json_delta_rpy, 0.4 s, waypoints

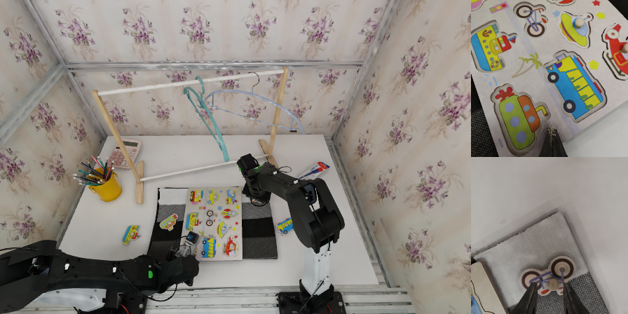R 377 -166 40, 32 -12 -94, -40 -92 -2, 28. L 141 73 29, 58 -30 -75, -47 -88 -1, 0. Camera -134 -65 875, 65 -1 -76, -1 -100 1

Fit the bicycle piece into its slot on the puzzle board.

{"right": {"position": {"x": -1.5, "y": -1.7, "z": -15.5}, "rotation": {"roll": -0.7, "pitch": 1.2, "yaw": 0.0}, "grip": 0.31}, "left": {"position": {"x": 1.2, "y": -4.7, "z": -1.8}, "rotation": {"roll": -0.3, "pitch": -0.2, "yaw": 0.3}}}
